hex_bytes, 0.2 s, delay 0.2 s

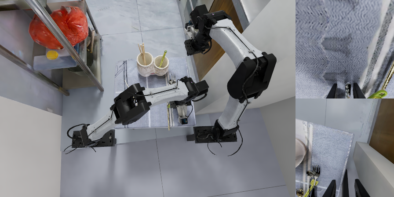R 226 669 452, -4 99 14, 96 0 29, 28. L 160 790 209, -1 100 0, -99 -1 -13, 23. Camera 804, 1 96 30, 100 -1 0

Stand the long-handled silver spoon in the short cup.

800800800800800800B057FF7FB81C7EB7FF7FEFFF
